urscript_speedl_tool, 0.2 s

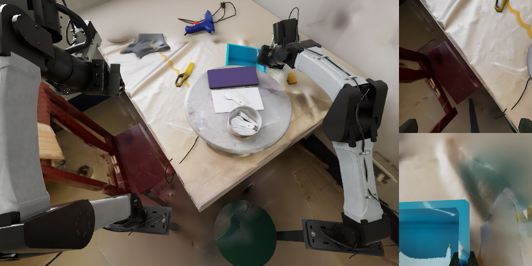R 245 569 641, -11 71 69, 96 27 -12, 9. L -249 353 322, 2 88 47, 100 0 -5, 92. Camera 658, -3 88 47, 100 4 0

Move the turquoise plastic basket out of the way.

speedl(in_tool([0.002, -0.001, 0.001, 0.00, -0.01, 0.00]), a=5) # right
rq_move(255) # right
speedl(in_tool([0.000, 0.000, 0.000, 0.00, 0.00, 0.00]), a=5) # left
rq_move(0) # left
